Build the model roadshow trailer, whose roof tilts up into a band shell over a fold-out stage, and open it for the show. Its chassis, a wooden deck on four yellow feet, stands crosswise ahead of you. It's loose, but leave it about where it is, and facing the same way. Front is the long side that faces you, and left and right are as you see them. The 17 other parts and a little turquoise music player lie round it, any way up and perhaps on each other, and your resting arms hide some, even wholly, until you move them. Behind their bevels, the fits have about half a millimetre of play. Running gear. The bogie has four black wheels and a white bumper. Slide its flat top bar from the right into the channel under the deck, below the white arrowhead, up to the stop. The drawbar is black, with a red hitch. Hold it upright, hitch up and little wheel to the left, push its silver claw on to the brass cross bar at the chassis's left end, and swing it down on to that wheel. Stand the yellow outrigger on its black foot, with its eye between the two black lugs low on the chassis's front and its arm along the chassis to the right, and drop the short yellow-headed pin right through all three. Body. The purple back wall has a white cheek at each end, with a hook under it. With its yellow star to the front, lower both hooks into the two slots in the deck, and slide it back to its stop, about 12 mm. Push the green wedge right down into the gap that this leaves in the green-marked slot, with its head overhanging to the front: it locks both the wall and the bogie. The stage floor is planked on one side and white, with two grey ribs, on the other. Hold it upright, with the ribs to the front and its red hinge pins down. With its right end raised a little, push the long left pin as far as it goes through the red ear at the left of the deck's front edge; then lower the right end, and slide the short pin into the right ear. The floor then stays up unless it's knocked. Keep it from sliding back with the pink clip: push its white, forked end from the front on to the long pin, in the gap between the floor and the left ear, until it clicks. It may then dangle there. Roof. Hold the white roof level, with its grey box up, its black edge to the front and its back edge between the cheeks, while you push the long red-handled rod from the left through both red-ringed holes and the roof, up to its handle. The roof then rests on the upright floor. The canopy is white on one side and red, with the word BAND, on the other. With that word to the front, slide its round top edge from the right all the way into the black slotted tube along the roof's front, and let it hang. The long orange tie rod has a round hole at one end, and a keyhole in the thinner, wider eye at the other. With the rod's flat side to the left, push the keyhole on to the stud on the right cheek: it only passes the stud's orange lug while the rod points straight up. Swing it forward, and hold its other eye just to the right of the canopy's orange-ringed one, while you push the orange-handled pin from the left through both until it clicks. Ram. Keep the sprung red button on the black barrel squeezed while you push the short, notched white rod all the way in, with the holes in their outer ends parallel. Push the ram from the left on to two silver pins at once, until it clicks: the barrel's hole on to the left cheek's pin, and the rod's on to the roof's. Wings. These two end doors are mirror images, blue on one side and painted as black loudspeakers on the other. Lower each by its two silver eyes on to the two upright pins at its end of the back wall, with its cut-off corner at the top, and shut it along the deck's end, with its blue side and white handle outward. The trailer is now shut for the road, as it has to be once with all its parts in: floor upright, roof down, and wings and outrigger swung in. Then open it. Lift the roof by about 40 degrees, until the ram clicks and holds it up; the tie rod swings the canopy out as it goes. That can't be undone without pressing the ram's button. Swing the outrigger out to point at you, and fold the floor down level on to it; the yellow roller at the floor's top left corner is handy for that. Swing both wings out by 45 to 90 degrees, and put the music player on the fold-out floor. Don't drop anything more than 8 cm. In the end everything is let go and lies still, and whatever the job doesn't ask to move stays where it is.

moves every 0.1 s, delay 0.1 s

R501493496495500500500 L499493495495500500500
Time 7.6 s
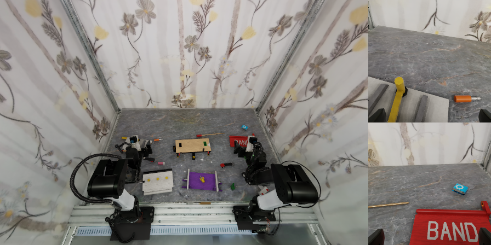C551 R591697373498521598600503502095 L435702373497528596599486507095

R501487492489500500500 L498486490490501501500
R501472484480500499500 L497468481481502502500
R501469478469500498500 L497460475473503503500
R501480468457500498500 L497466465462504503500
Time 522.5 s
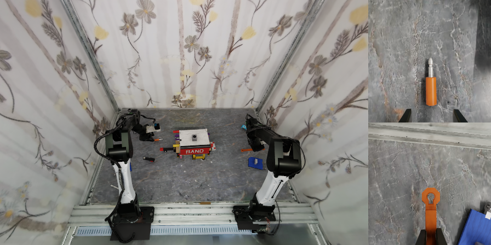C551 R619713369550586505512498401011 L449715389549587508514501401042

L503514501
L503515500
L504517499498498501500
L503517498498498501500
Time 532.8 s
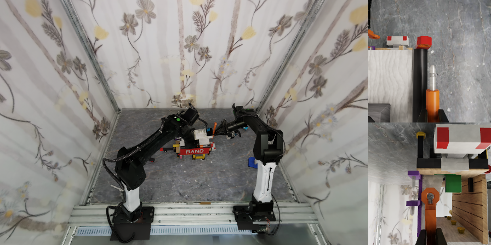C551 R546691383416554493510502401011 L520676351549587502507499400012

R495492502499500507490 L503506506
R495492502499500507490 L501501504
R496494502499500506490 L500500502
R497497501499500505490
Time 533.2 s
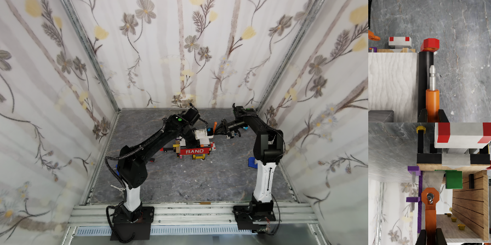C551 R545689383414551493510502401011 L521677352549587503507499400012

R498501501499500503490
R499503500
R500504500
R500504500
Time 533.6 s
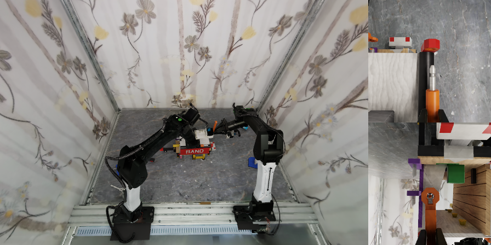C551 R545688383413549493510502401011 L521677352549587503507500400012

R499504500
R498504500
R497504500498501500490
R495504500
R495504500498501499490
R495504500
R495504499
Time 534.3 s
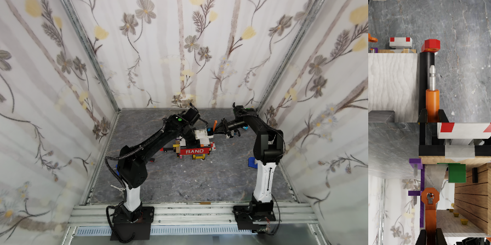C551 R545688384413549493508501400011 L521677352549587503507500400012

R496504499
R497504499
R498504499
R498504499
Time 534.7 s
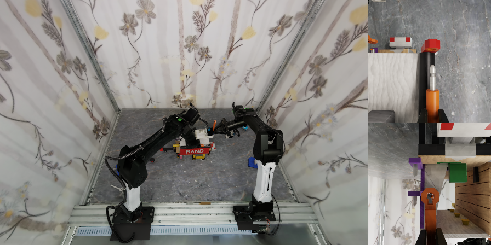C551 R544688384413549493508501400011 L521677352549587503507500400012

R498504499
R498504499
R498504499
R499503499
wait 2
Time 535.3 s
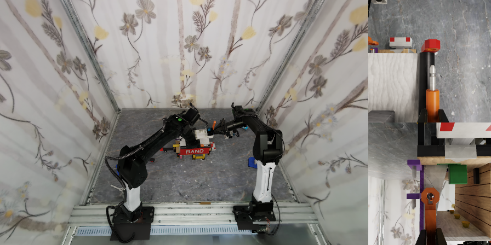C551 R543688384413549493508500400011 L521677352549587503507500400012

hold
R500501499
hold
R499500499
R498499500
R498499500
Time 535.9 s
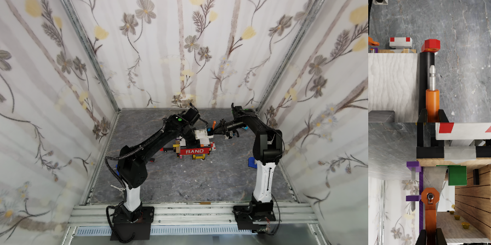C551 R543689383413549493508500400011 L521677352549587503507500400012

hold
hold
hold
R501498500
